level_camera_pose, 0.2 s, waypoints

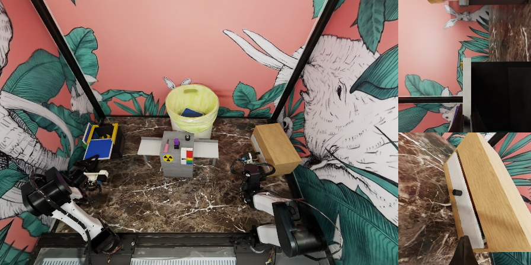R 316 810 448, 47 38 80, 74 -66 -12, 0. L -473 764 461, 40 0 92, -2 100 1, 7. Camera 904, 2 77 63, 100 -3 0
R579703362547538580574434488000 L382691365540500592498600501007

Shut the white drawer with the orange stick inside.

L381693371539501592500600499000
